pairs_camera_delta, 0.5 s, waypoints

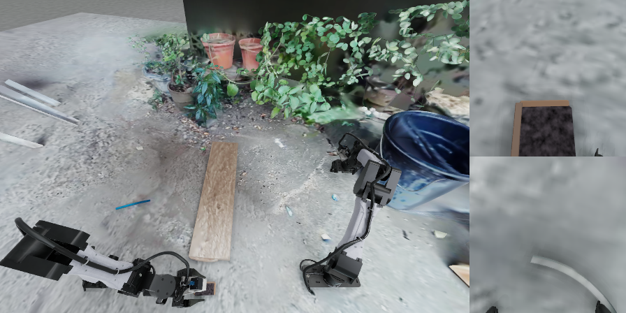R 577 78 1030, -1 35 94, 100 3 0, 60. L -118 469 651, 79 40 47, 1 75 -67, 59. Camera 823, 2 -67 -74

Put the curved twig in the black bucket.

R: position x=+5 y=-23 z=-20 rotation rx=+7.5 ry=+3.7 rz=+3.0 grip=+21 | L: position x=+0 y=-46 z=-27 rotation rx=+12.5 ry=+2.3 rz=+7.5 grip=+4
